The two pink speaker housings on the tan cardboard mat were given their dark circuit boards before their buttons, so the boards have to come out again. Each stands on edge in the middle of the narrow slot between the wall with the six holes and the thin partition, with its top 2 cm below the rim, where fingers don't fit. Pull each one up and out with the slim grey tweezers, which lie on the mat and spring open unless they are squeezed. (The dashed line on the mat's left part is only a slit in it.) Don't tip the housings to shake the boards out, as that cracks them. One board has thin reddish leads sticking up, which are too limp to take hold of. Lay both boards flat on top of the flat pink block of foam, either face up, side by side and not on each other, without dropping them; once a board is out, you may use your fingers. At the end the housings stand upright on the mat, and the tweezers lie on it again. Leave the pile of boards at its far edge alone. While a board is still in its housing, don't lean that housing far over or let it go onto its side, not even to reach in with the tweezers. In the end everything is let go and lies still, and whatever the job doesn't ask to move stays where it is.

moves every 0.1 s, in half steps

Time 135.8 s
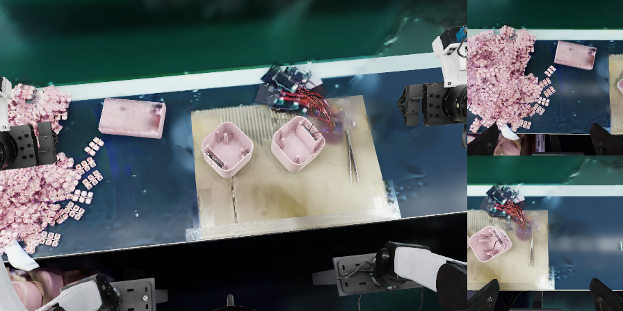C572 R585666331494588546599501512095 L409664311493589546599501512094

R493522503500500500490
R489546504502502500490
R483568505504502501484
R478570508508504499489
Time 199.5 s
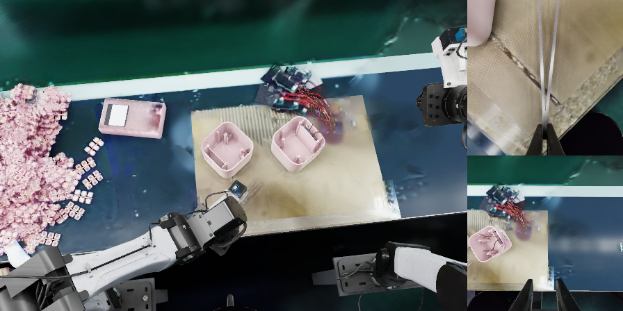C572 R585666331494588547599500512026 L494734286530591528580492441006

L522448524506466452500
L535444534507462446500
L548432543510462441500
L555424548510460439500
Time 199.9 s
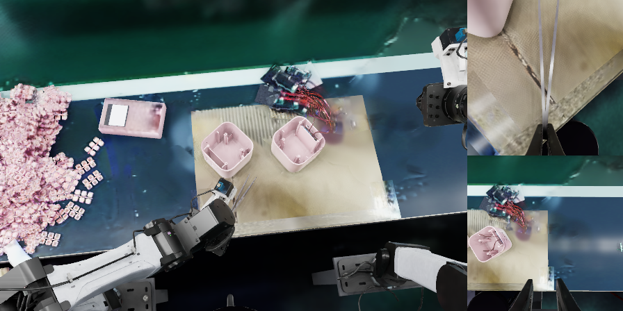C572 R585666331494588547599500512026 L495732286541586531586476454006

R494502499497500508505 L558420550511460437500
R488506498495500515505 L562416553511460435500
R472516495491498529508 L562414555511460435500
R456524495487496542506 L564410555511460435500
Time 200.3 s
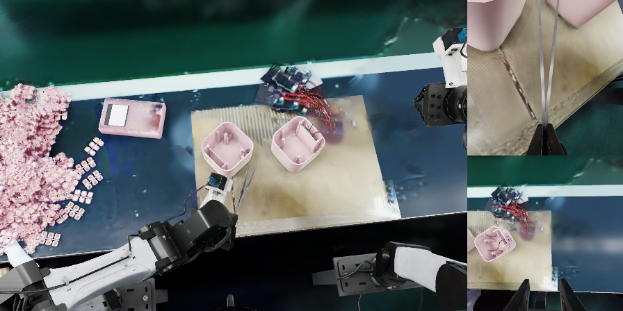C572 R584666331488588546599507512034 L501727289553576538584456469006

R438538494483494550508 L568404556511460433500
R428548492480494556505 L566404556511460433500
R418550492482494558508 L564408555511458435500
R414546496486496558505 L559412557511456435500
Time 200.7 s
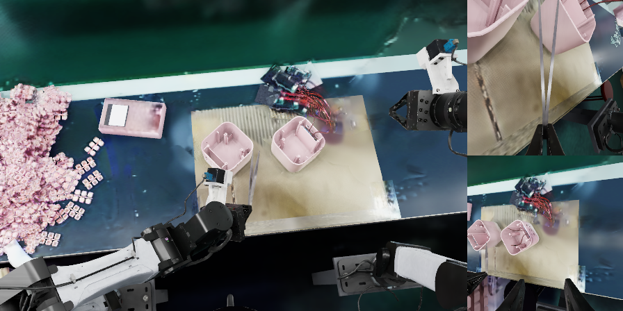C572 R575674329466587536594532512043 L509721293564562546575436482006

R409542499490496559507 L557410558511456435500
R407534498492496558505 L553408558511456435500
R425514501499496544500 L540414551513464447500
R425512501499496544506 L536410549513464445500
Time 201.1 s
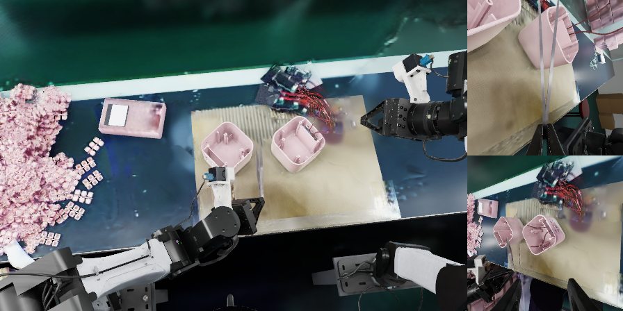C572 R564683328447579530584553509050 L515717296567550555563423493006

R423516501498498546505 L538408549514462443500
R432516497497498540500 L535414544513466449500
R427518498495496542500 L533412544511464447500
R423516501496496546500 L534402548512462441500
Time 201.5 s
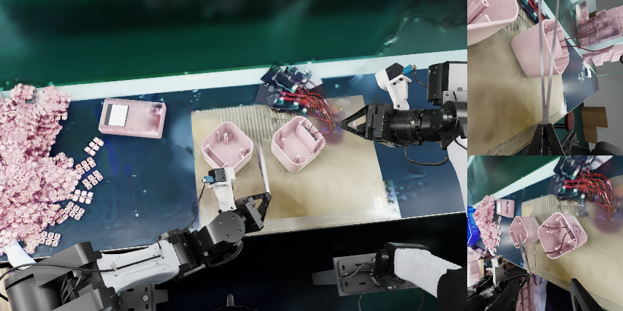C572 R555688327433570526573568507054 L518716299567541562552415500006

R433514499497496540500 L533404544513466445500
R429514498497498544500 L531406544512464443500
R423510501498498548500 L529404543513462437500
R435504499499496540500 L524410539511466445500
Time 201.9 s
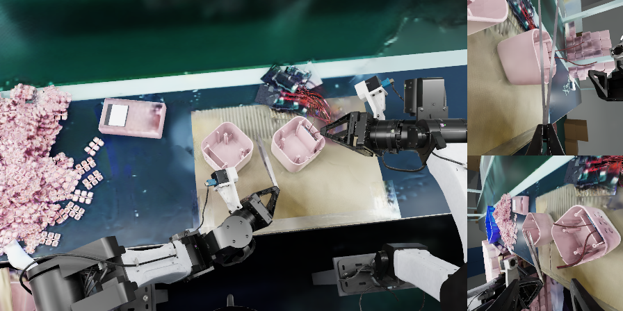C572 R545695325421558522560580503054 L523713301565530570538408505006

R433502499499496544500 L520412536512464441500
R431500502498496548500 L516408535511460437500
R420510491495494554500 L515414533510458431500
R420502491494494558500 L507418530508456428500
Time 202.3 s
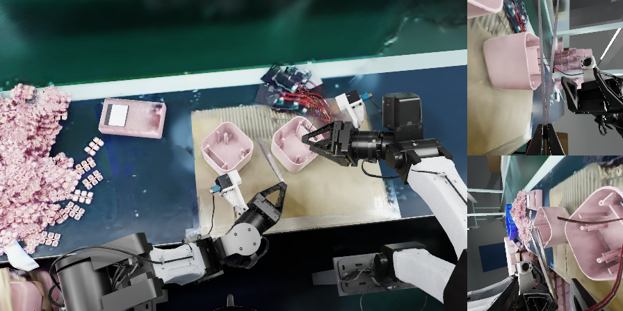C572 R535701322411542519542591497054 L526710303560519578520402508006

R428488496496496560500 L499422528508464441500
R433478499498496562500 L494424525508472453500
R438466494501496553500 L492426521508478463500
R443458488506494546500 L495436517507482471500
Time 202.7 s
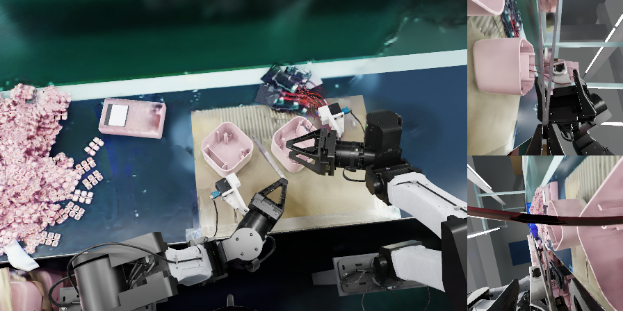C572 R526706321404522517521597489054 L526708305555511583507401509006

R452454484510494536500 L497442516508486475500
R464452488512496526500 L500446514508488477500
R473454491513500516500 L500454510507490481500
R479470492510502510500 L499470506504494487500
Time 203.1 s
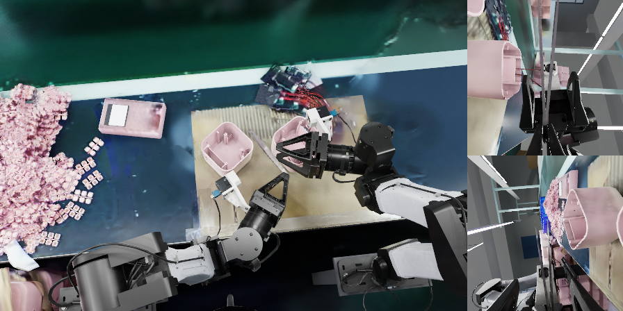C572 R521701318402511514510599492054 L526702306551504586498400506006

R481486491507502505500 L498486502501496494500
R483490491505504505500 L498496500
R483492491506504503500
R485494491
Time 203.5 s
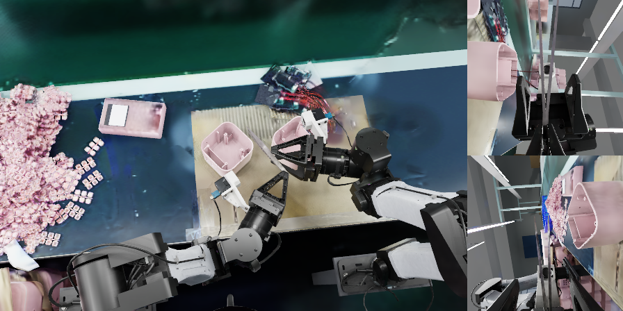C572 R518701316401510514509599492054 L526701307550502587495400505006

R490494496
R496494499
R498494500
R498494498
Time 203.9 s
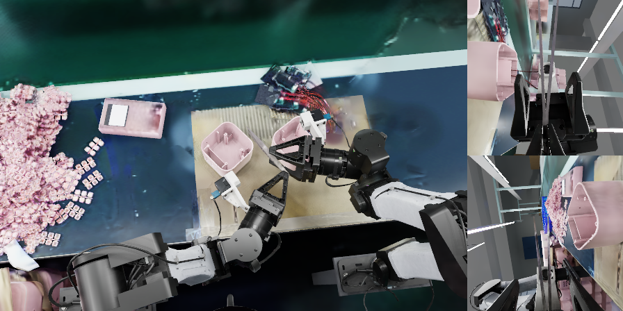C572 R517701316402510515509599492054 L526701307550502587495400505006

R498494498
R498494498
R498494498
R498494500
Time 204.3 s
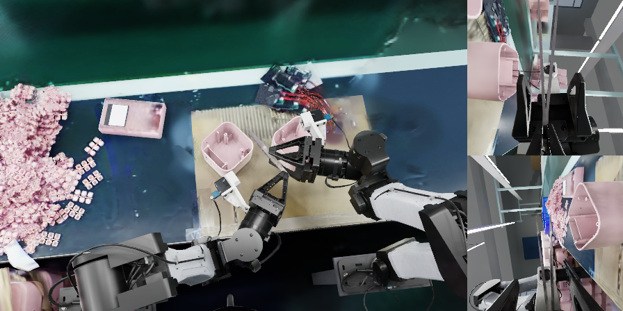C572 R517701316402509516508599493054 L526701307550503587496400506006

R498496500
hold
hold
hold
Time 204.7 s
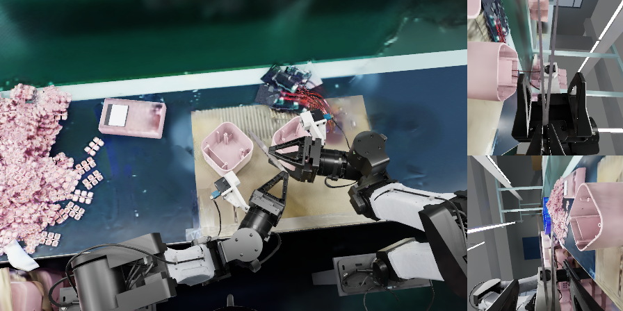C572 R517700316402508516508600494054 L526701307550503587496400506006

hold
R498502498502498502500
R496504497
R493508495507498505500
R489514494509498506500
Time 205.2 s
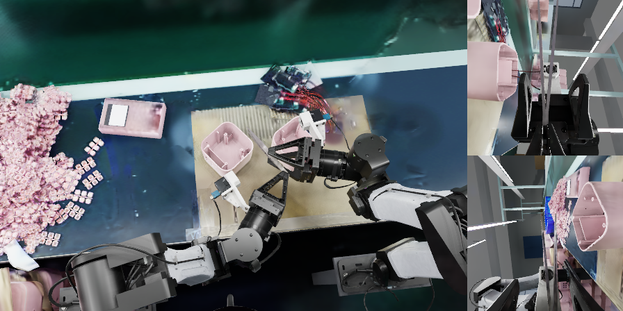C572 R516700315401506515506600497054 L526701307550503587496400506006

R490512496507500505500
R496502501505502505500
R499494504506502503500
R499498504
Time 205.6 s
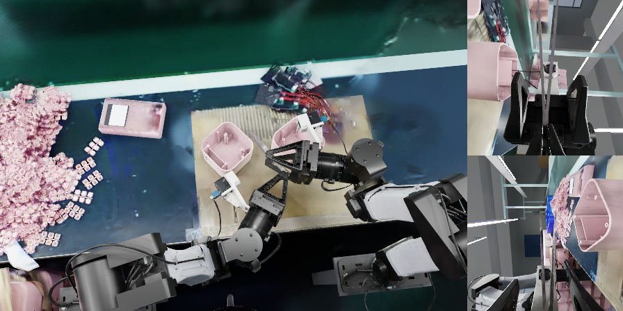C572 R515700314401504515504600500054 L526701307550503587496400506006

R499504504
R499506504
R500506502
R500506502
R500504502
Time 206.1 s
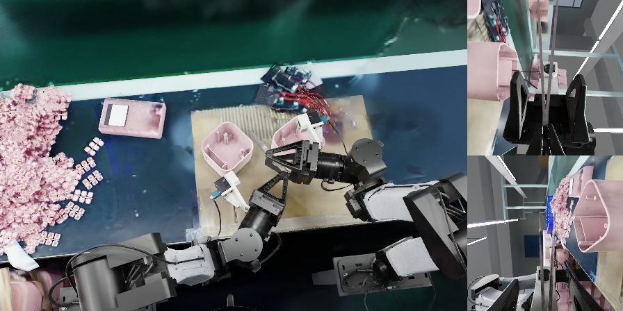C572 R515701315401504515504600500054 L526701307550503587496400506006

hold
hold
hold
R500502502500500500460
R500500502500500500460
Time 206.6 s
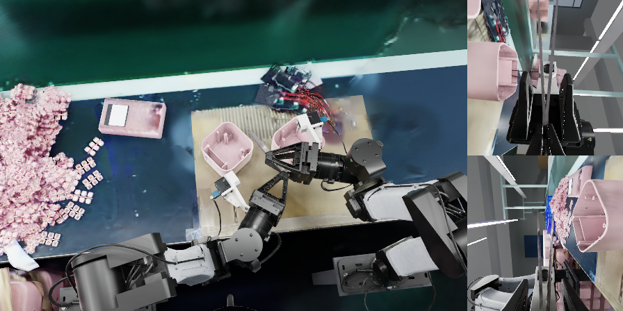C572 R515701315401504515504600499025 L526701307550503587496400506006

R500500500500500500465
R500496500502500500486
R500498500502500500493 L500498500500500498507
R500496500502500500494
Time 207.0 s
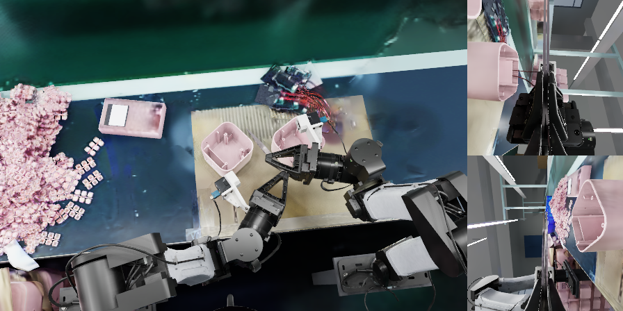C572 R515702315401504515504600499007 L526701307550503587497400506008

R500496500502500500495
R500496500502500500495
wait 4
L500498500500500498518
L500498502500500498518
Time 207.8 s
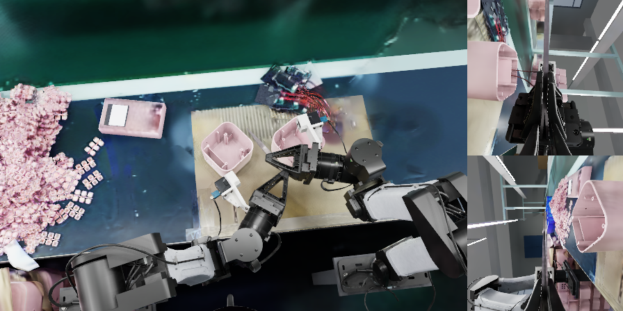C572 R515701315401504516504600500007 L526700307550502587495400506019

L500500502502500500512
L500506500
L500508502
L500512502499500506500
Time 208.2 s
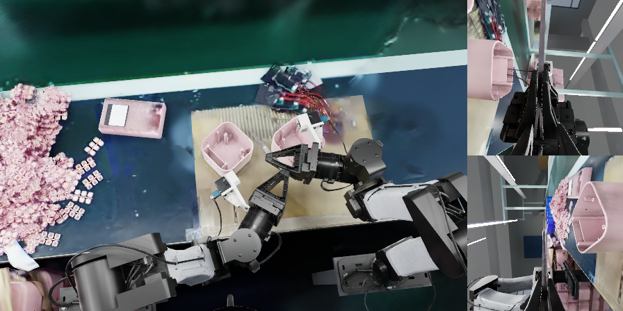C572 R515701315401504516504600500006 L526699307550501587493400505025

R500500500498500502514 L500512502499500506500
L500512500499500506500
L500512500499500506500
R500500500498500500491 L500510500499500506500
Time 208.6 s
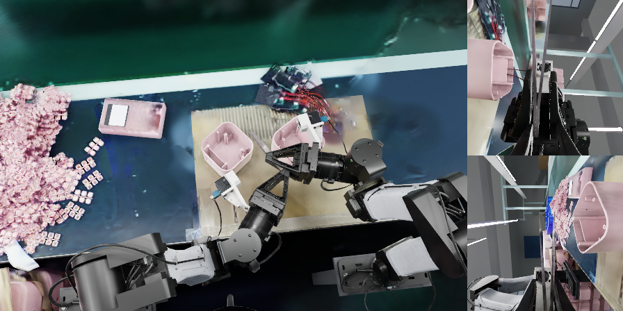C572 R515701315401504516504600500017 L526699307550501587493400505025

R500502500498500500491 L500510500
R500502500498500500495 L500510500
L500506500
L500504500
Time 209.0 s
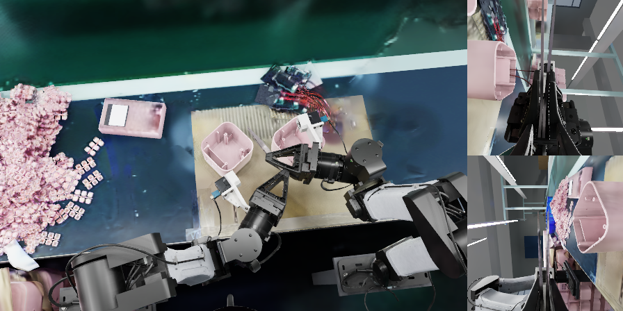C572 R515701315401504516504600499010 L526700307550502587495400505025

hold
hold
hold
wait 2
R500502500500500500491
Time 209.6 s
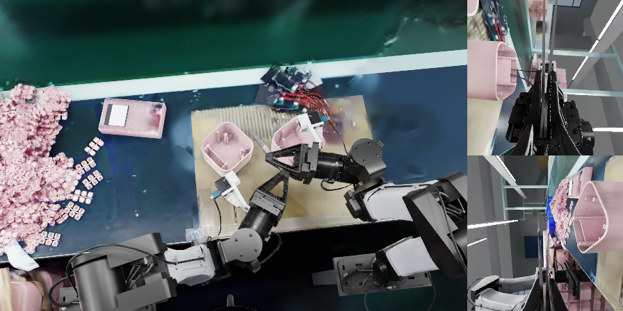C572 R515701315401504516504600499008 L526701307550502587496400505025

R500502500500500500491
R500502500500500500495
R500502500500500500495
R500502500500500500495
R500502500500500500514
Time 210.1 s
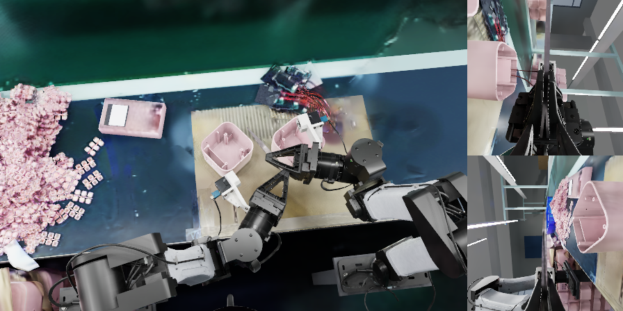C572 R515701315401504516504600499007 L526701307550502587496400505025

hold
hold
R500498500502500500491
R500498500502500500490
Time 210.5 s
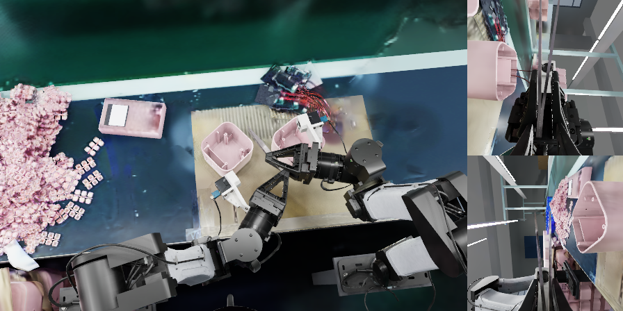C572 R515701315401504516504600499012 L526701307550502587496400505025

R500500500500500500494
hold
hold
hold
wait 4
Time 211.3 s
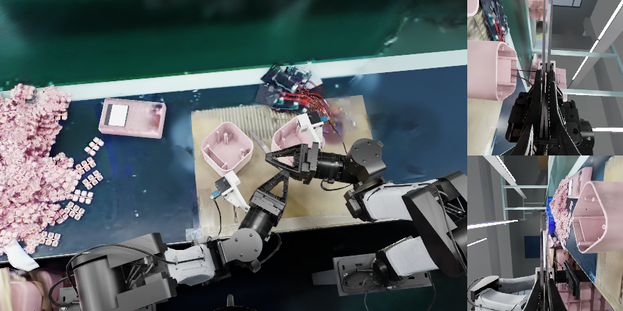C572 R515701315401504516504600499009 L526701307550502587496400505025

R500500500500500500495
R500500500500500500495
R500500500500500500495
R500500500500500500495
R500500500500500500495
R500500500500500500514
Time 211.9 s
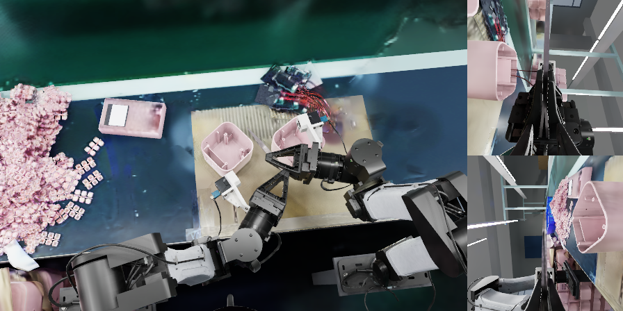C572 R515701315401504516504600499007 L526701307550502587496400505025

hold
hold
R500500500500500500493
R500500500500500500495
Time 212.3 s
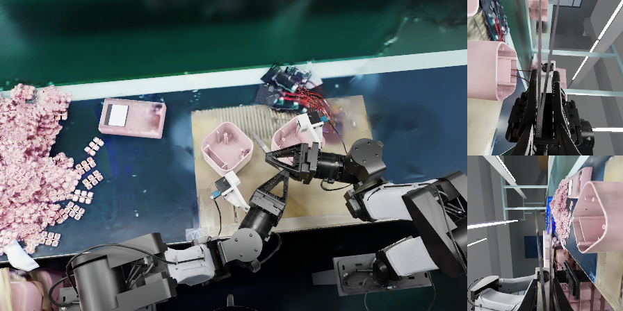C572 R515701315401504516504600499015 L526701307550502587496400505025

R500500500500500500494
hold
hold
hold
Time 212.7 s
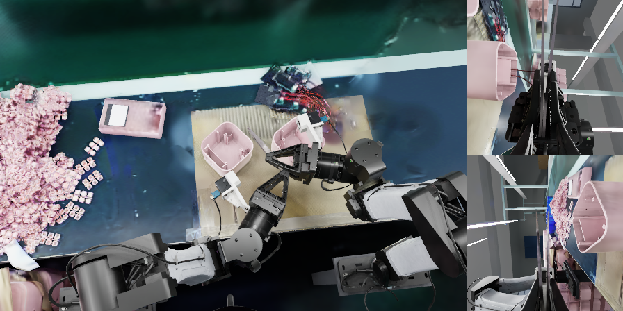C572 R515701315401504516504600499011 L526701307550502587496400505025

hold
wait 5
R500500500500500500495
R500500500500500500495
R500500500500500500495
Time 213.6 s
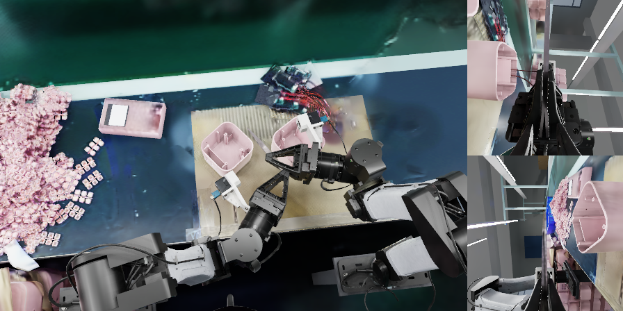C572 R515701315401504516504600499007 L526701307550502587496400505025

R500500500500500500495
R500500500500500500495
R500500500500500500514
hold
hold
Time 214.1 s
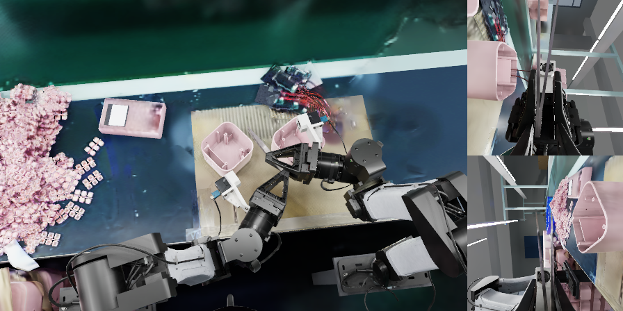C572 R515701315401504516504600499019 L526701307550502587496400505025

R500500500500500500493
R500500500500500500495
R500500500500500500494
R500500500500500500495
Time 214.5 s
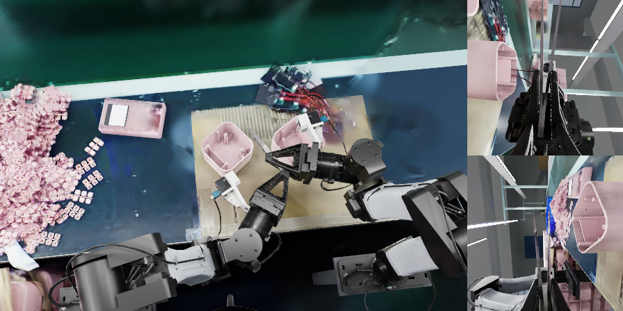C572 R515701315401504516504600499011 L526701307550502587496400505025

hold
hold
hold
hold
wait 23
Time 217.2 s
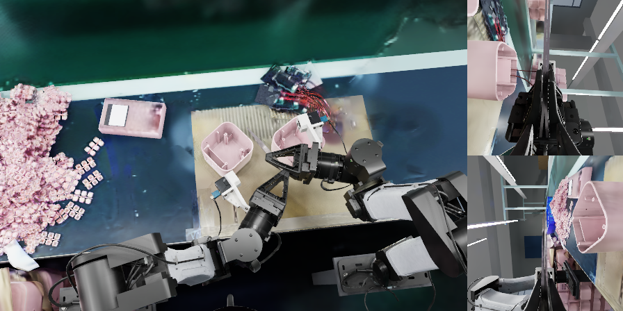C572 R515701315401504516504600499008 L526701307550502587496400505025

R500500500500500500493
R500500500500500500493
R500500500500500500495
R500500500500500500495
R500500500500500500495
R500500500500500500514
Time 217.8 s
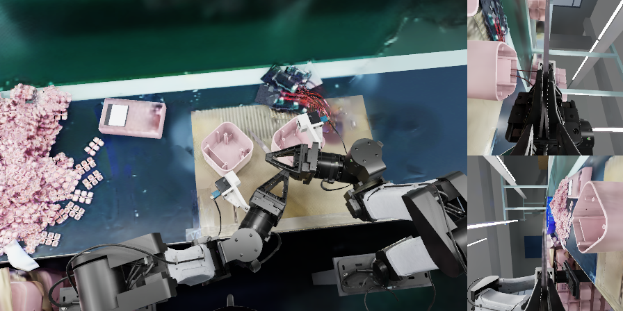C572 R515701315401504516504600499007 L526701307550502587496400505025

hold
hold
R500500500500500500491
R500500500500500500491
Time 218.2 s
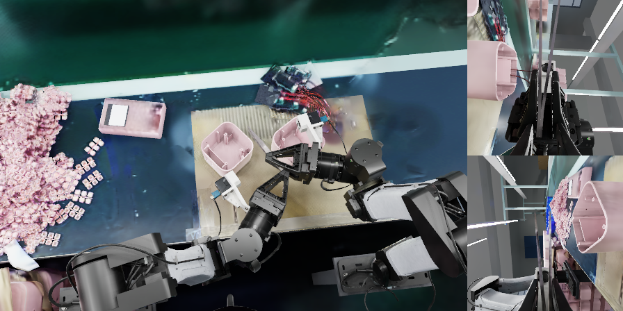C572 R515701315401504516504600499013 L526701307550502587496400505025

R500500500500500500495
hold
hold
hold
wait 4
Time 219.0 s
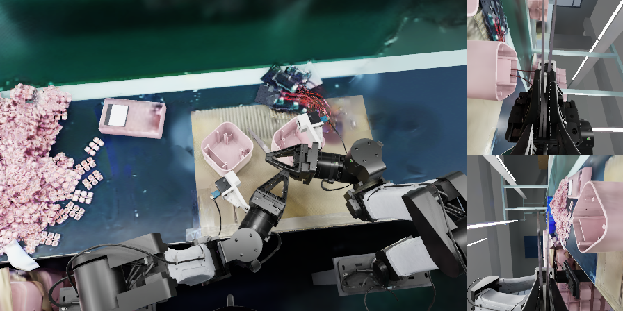C572 R515701315401504516504600499010 L526701307550502587496400505025

R500500500500500500495
R500500500500500500495
R500500500500500500495
R500500500500500500495
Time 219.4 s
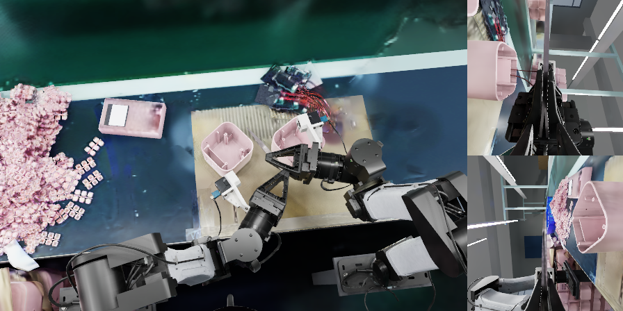C572 R515701315401504516504600499006 L526701307550502587496400505025

R500500500500500500495
R500500500500500500514
hold
hold
R500500500500500500493
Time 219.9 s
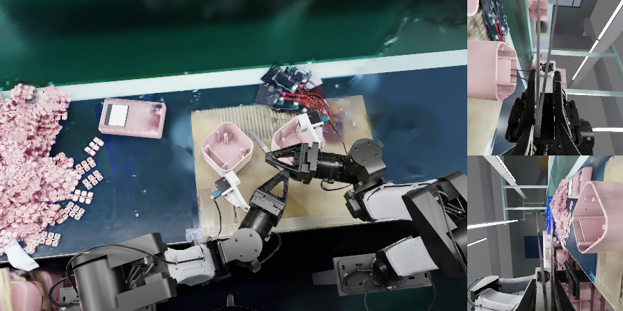C572 R515701315401504516504600499018 L526701307550502587496400505025

R500500500500500500495
R500500500500500500494
hold
hold
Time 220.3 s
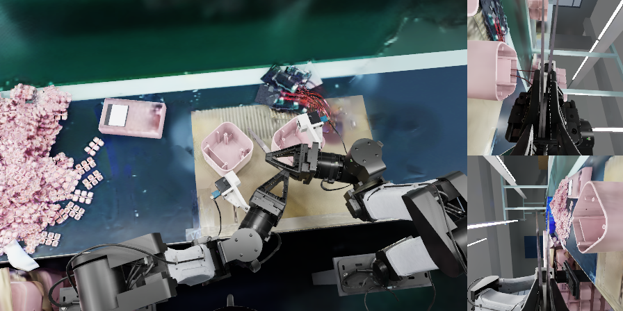C572 R515701315401504516504600499011 L526701307550502587496400505025

hold
hold
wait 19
R500500500500500500495
R500500500500500500495
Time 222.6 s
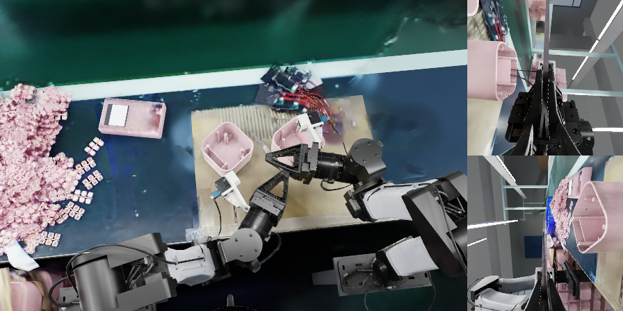C572 R515701315401504516504600499007 L526701307550502587496400505025

R500500500500500500494
R500500500500500500495
R500500500500500500495
R500500500500500500514
hold
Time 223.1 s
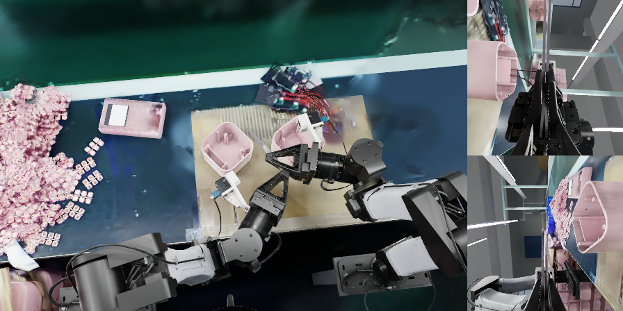C572 R515701315401504516504600499013 L526701307550502587496400505025

hold
R500500500500500500490
R500500500500500500492
R500500500500500500495
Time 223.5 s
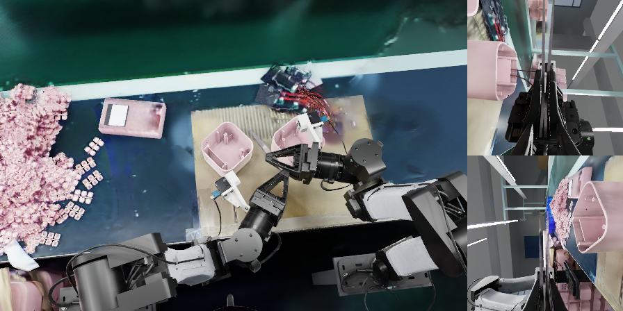C572 R515701315401504516504600499010 L526701307550502587496400505025

hold
hold
hold
hold
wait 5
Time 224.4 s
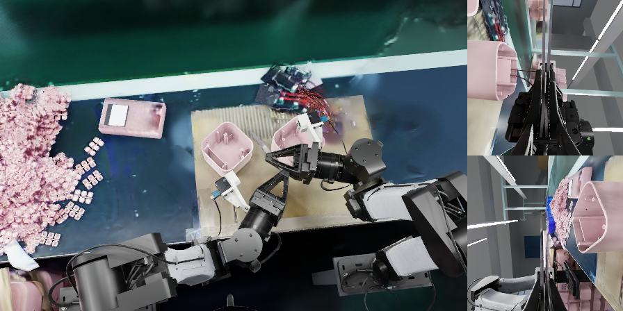C572 R515701315401504516504600499009 L526701307550502587496400505025

R500500500500500500492
R500500500500500500492
R500500500500500500495
R500500500500500500495
R500500500500500500495
R500500500500500500514
